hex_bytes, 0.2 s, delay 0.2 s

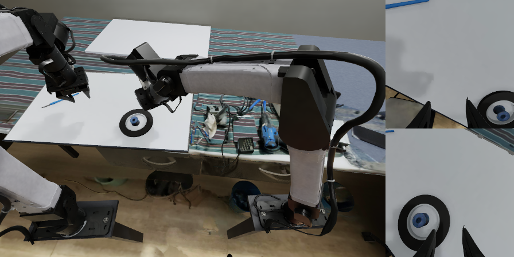R -136 413 417, -41 76 51, 80 3 59, 31. L -359 403 415, -9 98 20, 90 0 44, 41. Camera 561, 2 81 59, 100 -3 0

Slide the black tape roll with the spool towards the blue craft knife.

7E3A8776572C7638F5BC0718A6A84373D83BA948BC
